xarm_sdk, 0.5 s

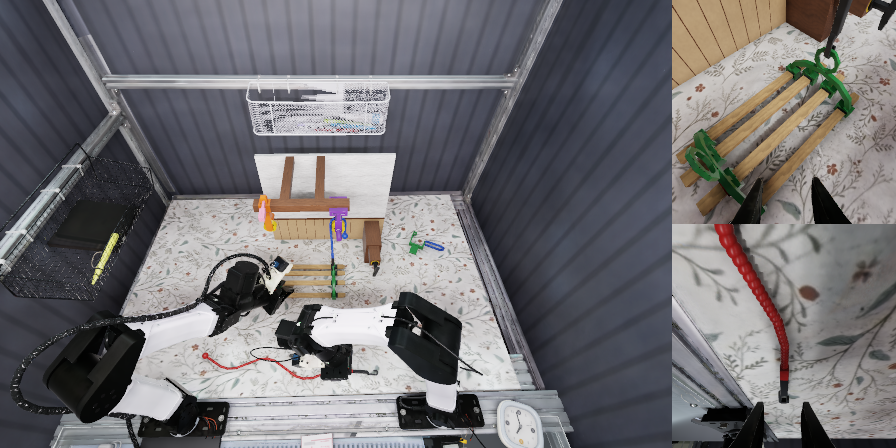R 100 -85 45, -3 -34 -94, 100 -8 0, 24. L 307 80 86, 55 -57 -61, -72 -70 0, 31. Camera -131 -53 891, 64 -2 -77, -2 -100 0
right.set_servo_cartesian([99.5, -85.0, 45.5, -179.8, 19.9, 85.5])
right.set_gripper_position(222)
left.set_servo_cartesian([307.0, 79.8, 85.7, 179.8, -52.4, -45.8])
left.set_gripper_position(286)

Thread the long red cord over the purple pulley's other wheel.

right.set_servo_cartesian([100.9, -91.3, 30.0, -180.0, 19.9, 85.4])
right.set_gripper_position(221)
left.set_servo_cartesian([307.0, 79.6, 86.0, 179.8, -52.4, -45.7])
left.set_gripper_position(287)
